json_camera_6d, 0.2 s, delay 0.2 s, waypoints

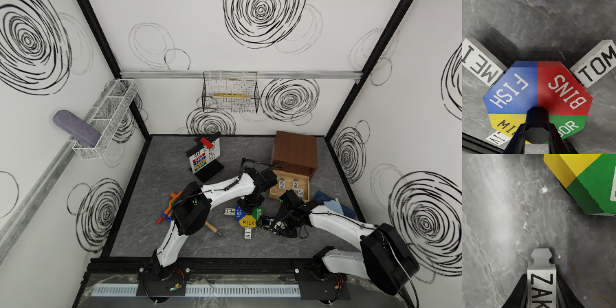R 209 336 860, -32 59 74, 3 -77 63, 27. L 81 245 863, -1 64 77, 78 -48 41, 26. Camera 894, 1 -64 -77
{"right": {"position": [0.209, 0.336, 0.860], "rotation": [-0.947, -0.227, -0.229, 0.032, -0.773, 0.634], "gripper": 0.027}, "left": {"position": [0.081, 0.245, 0.863], "rotation": [-0.628, -0.601, 0.495, 0.779, -0.478, 0.407], "gripper": 0.026}}

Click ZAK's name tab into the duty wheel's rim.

{"right": {"position": [0.204, 0.337, 0.856], "rotation": [-0.938, -0.231, -0.259, 0.013, -0.769, 0.639], "gripper": 0.019}, "left": {"position": [0.081, 0.245, 0.863], "rotation": [-0.639, -0.590, 0.494, 0.770, -0.483, 0.418], "gripper": 0.019}}
